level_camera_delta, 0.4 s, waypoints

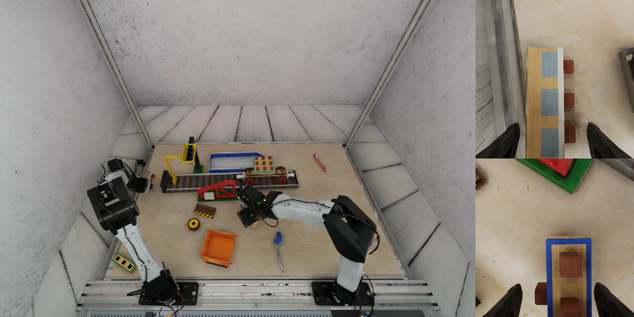R 39 829 405, -23 92 33, 82 0 58, 69. L -469 860 578, 8 86 50, 99 0 -16, 69. Camera 880, -1 75 66, 100 1 0

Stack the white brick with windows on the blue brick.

R502499503500501500498 L498503500500498500499
